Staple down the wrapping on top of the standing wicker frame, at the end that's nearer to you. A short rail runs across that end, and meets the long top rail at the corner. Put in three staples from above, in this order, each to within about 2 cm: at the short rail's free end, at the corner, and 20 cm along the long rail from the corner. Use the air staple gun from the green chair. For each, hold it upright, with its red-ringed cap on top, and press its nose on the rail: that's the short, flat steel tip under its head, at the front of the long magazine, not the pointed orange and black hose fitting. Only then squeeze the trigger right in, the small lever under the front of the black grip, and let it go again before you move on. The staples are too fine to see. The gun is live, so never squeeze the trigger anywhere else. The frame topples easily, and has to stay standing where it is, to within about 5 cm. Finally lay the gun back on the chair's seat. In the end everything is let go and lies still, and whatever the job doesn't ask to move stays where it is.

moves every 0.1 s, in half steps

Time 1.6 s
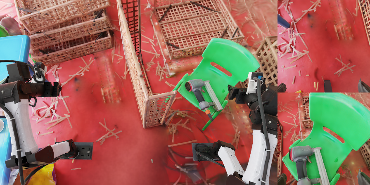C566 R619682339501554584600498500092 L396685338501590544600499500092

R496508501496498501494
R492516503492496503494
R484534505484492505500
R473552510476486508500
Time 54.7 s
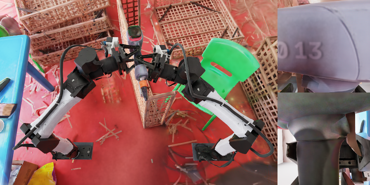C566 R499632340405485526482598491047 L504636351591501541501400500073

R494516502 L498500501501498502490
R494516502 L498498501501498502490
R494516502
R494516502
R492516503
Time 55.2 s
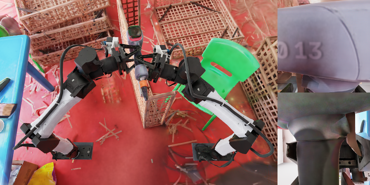C566 R499632340405485526482598490047 L504636351591502541501400501073

R492516503
R494516505
R494516505
R494516505
R494514505
R494516505
R494516505 L498500501503500500520
R494514505 L498498501503500500520
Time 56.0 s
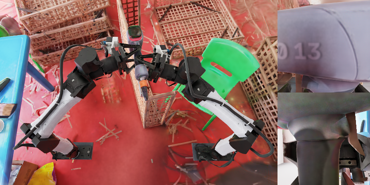C566 R499632340405485526482598490047 L504636352591502542502400499085

R494516505 L496500498500502500513
R494514505 L496500495
R496504505 L480502487496504498500
R500496507 L464502479496504498500
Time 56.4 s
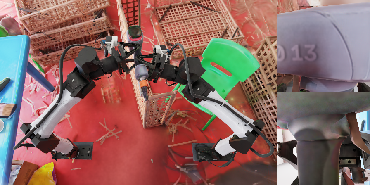C566 R499632340405485526482598490047 L504635352591502543503400498091

R502476506 L444502465496504498500
R501464502 L428500461496504498500
R500464503 L443502468494506499500
R502450499505498504490 L456506471493508500500
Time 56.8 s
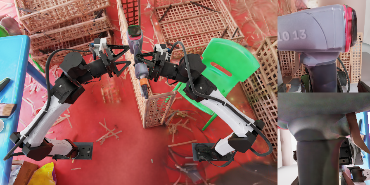C566 R499630341404490527485598485047 L494631347590499544501400495091

R504440495508498504490 L465516476491508502500
R507432492510498507490 L466518481490508503500
R507432490514498509490 L474516482491508502500
R509428488517498510490 L482514483493508500500
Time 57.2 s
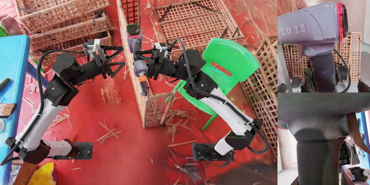C566 R498629342404494527488597480047 L489630345590499544501400496091

R510424487518498511490 L486516485491508502500
R512420483521498512490 L487520490491508502500
R514416482522498513490 L488518491490508500500
R516412481525498514490 L489514488490508500500
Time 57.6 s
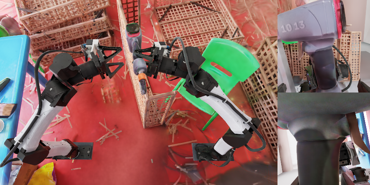C566 R497629343404496528490597476047 L488630345590500543502400496091

R517408480525498514490 L489514488490506500500
R519406478528498514490 L488512487492506499500
R519408476531498514490 L490510487492506499500
R521408474532498516490 L492512489492506499500
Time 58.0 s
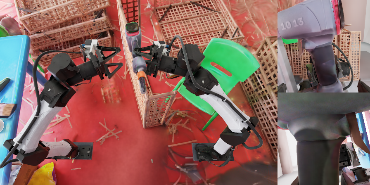C566 R497628344404499528491596474047 L487630344590500543502400496091

R521410474533498518490 L494514492492506499500
R521410472533498518490 L494516492492506499500
R521410472533498518490 L494516492490506500500
R522410473533498518490 L497514492493506500500
